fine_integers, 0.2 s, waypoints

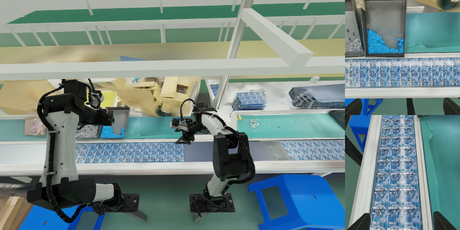R 286 -69 132, -2 75 -66, 100 1 -2, 73. L 272 271 294, 46 1 -89, -1 -100 -1, 94. Camera -129 -59 793, 65 2 -76, 0 -100 -2
28580,-6921,13250,-17076,-17188,-7541,7276,27236,27127,29366,-30440,171,-7431,9391

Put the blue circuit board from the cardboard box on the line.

done
